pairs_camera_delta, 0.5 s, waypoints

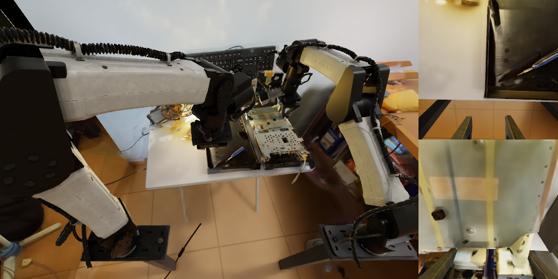R 308 -130 733, 0 67 74, -11 -74 66, 68. L 2 19 511, -4 47 88, 99 -9 9, 33. Camera 529, -1 -65 -76

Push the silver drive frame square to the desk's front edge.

R: position x=+1 y=-1 z=+3 rotation rx=+0.7 ry=+0.6 rz=-0.2 grip=+26 | L: position x=+0 y=+0 z=+0 rotation rx=+0.1 ry=+0.0 rz=-0.1 grip=+1
